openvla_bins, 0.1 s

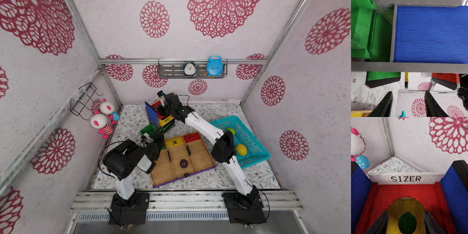R -103 -71 798, -61 -20 77, 73 -53 44, 50. L -92 92 792, 18 -75 64, -1 -65 -76, 48. Camera 800, 0 -64 -77

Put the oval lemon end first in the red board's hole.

128 128 128 128 128 128 138 128 128 128 128 128 128 137
